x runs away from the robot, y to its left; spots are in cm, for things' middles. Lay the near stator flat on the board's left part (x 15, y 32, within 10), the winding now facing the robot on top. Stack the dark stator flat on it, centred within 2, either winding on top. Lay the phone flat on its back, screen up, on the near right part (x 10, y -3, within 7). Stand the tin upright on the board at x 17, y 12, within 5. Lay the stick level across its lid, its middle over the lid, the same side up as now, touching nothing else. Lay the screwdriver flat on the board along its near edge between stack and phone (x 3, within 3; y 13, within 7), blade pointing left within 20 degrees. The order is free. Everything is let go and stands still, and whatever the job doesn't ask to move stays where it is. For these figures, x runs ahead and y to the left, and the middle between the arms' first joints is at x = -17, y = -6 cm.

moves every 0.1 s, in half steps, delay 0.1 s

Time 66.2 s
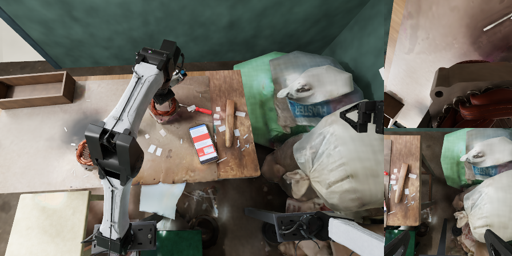C569 R605606301495588548600501508095 L467658341474595518559530425031

L492400519526504500490
L490410517524502500490
L491424509520500500490
L492438503516500501490
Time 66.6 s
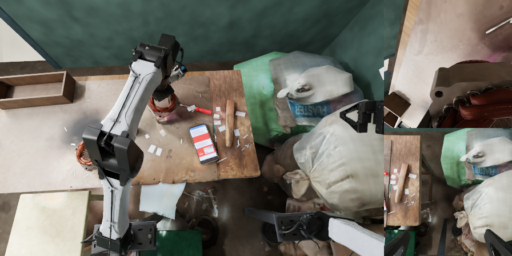C569 R605606301495588548600501508095 L466651343474594523557534425031

L496452502512498499490
L500470504510498499490
L503492508
L505508511
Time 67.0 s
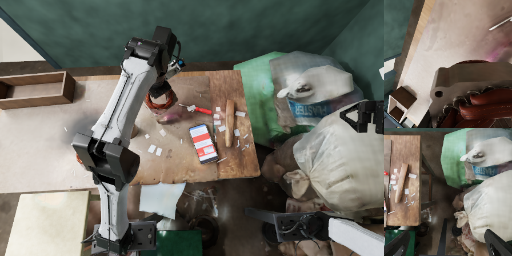C569 R605606301495588548600501508095 L465644342474592528557538427031

L505514511
L505514511
L505514511
L505514509
L503514506
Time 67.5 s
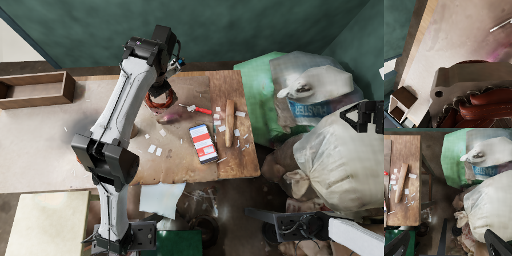C569 R605606301495588548600501508095 L465643343474592529557539428031

L502516504
L502516500
L500516498
L500516496
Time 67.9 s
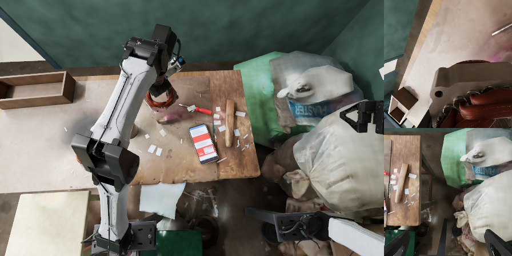C569 R605606301495588548600501508095 L466644344474592530558540429031

L500512498
L500508500
L502506500
L502506500
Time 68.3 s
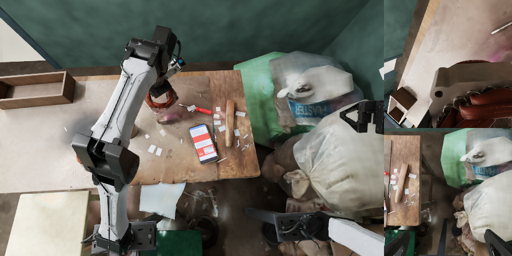C569 R605606301495588548600501508095 L466644344474592529558539428031

L502506500
L500506500
L500506500
L500506500
L502506500
L500504500
L500504500
L500504500
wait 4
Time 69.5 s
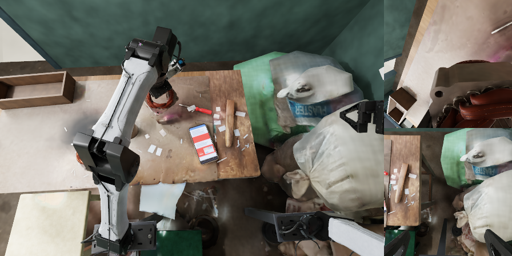C569 R605606301495588548600501508095 L466645344474592529558539428031

hold
L485496487496500498490
L470494475491500493490
L449496459485502489490
L431490444480502482490
L422476431480502480490
L424452425484504478490
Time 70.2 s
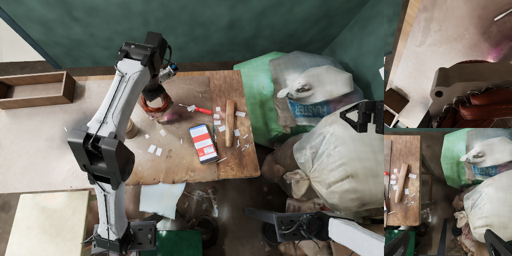C569 R605606301495588548600501508095 L458652341477595519561529426031

L437438422488506477490
L449438417488510475490
L456452412486512475490
L458470406482512476490
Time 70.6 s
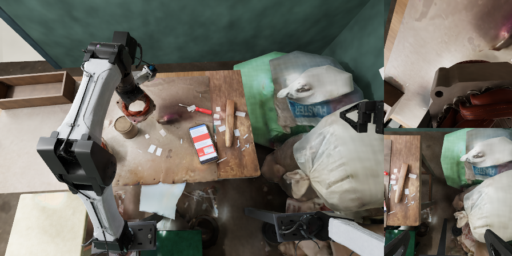C569 R605606301495588548600501508095 L442648334482597514565522427031

L457482404482512478490
L456486408482512478490
L458484410486510479490
L460482412488510479490
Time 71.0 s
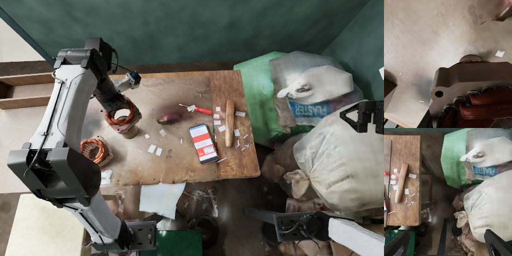C569 R605606301495588548600501508095 L430649325485599507565515426031

L462480412488510479490
L466482411488512477490
L468484409486512477490
L470488405484512474490
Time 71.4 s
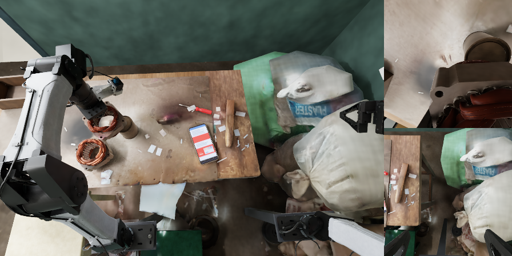C569 R605606301495588548600501508095 L419648319487599507566514426031

L472488405484512474490
L476490405482512474490
L501490418484512474490
L511490421484512472490
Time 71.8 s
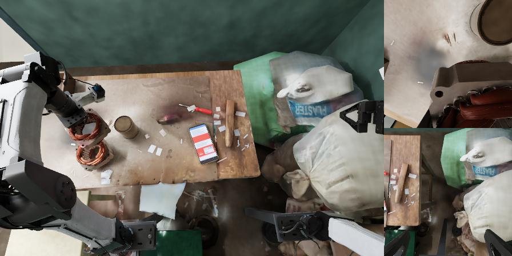C569 R605606301495588548600501508095 L404648311488599504567511426031

L519492423484512472490
L521492422485512470490
L529492426484510472490
L533498429484508472490
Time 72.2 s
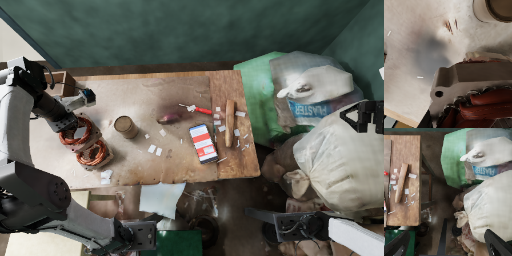C569 R605606301495588548600501508095 L399648308490599504565509425031

L542506434484508474490
L548510438484508474490
L547510444486506475490
L543506448488504475490
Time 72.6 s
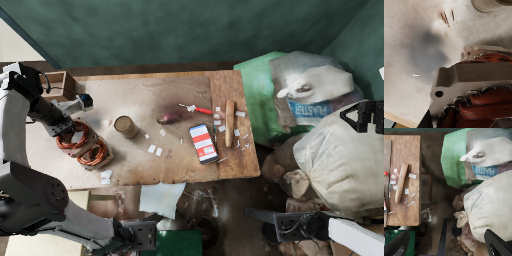C569 R605606301495588548600501508095 L398650305491600501564506423031

L541506449490504477490
L541508447490504477490
L543506446488504475490
L547498448488504475490
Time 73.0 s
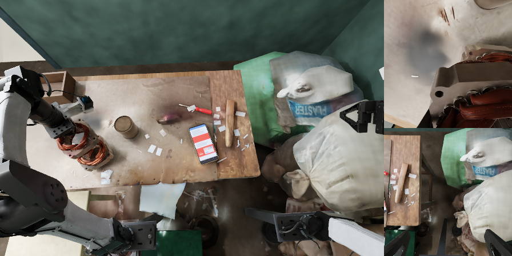C569 R605606301495588548600501508095 L397653305491600501564507424031

L547492450488504475490
L551492452488504477490
L551490450488504475490
L551490450488504475490
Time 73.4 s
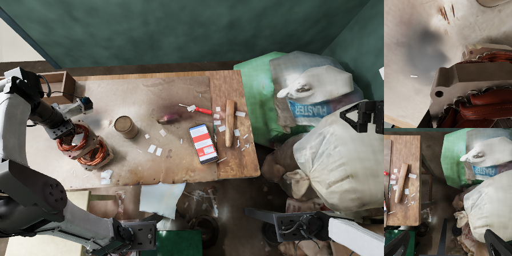C569 R605606301495588548600501508095 L397653304491600502564507424031

L549492452488504477490
L544494454486504479490
L538500461486502483490
L527504468487500485490
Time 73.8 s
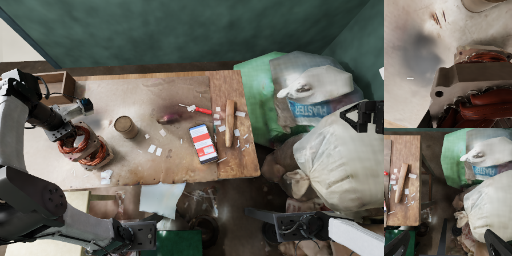C569 R605606301495588548600501508095 L401651301497600501563503422031

L518508476489500489490
L512506483491500493490
L507504489492500495490
L505504492
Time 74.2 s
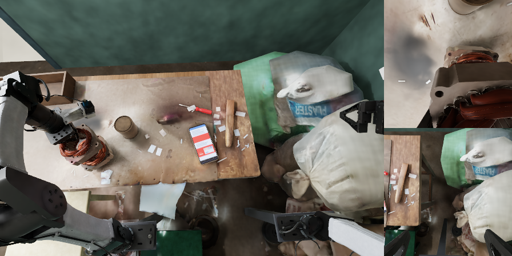C569 R605606301495588548600501508095 L403651299501600498563498422031

L503504494
L502504498
L502504500
L500504500
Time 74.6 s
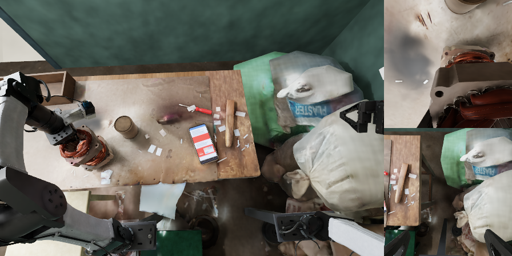C569 R605606301495588548600501508095 L403651298501600497563497422031

L500504500
L500504502
hold
L500504502
hold
L500504502
L500504502
L498508498
L499514492
L499520492
L499526492
L499524494
L498520498
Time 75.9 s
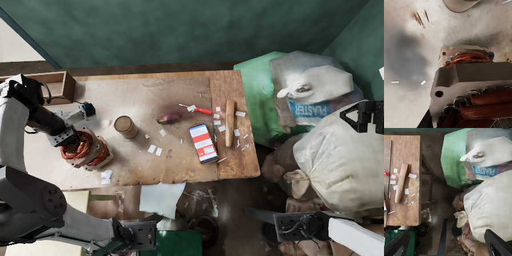C569 R605606301495588548600501508095 L403653297502600496563495423031

L498514500
L498512500
L498512498502500502527
L498510496502500502527
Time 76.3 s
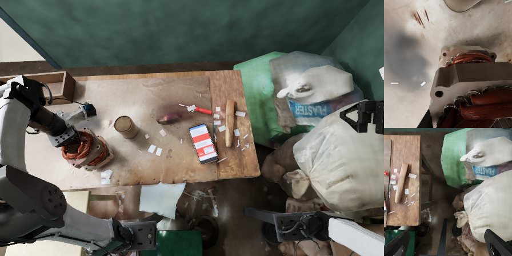C569 R605606301495588548600501508095 L403654298502600496563496423033

L498510496502500502523
L493526505
L491542507
L491542509
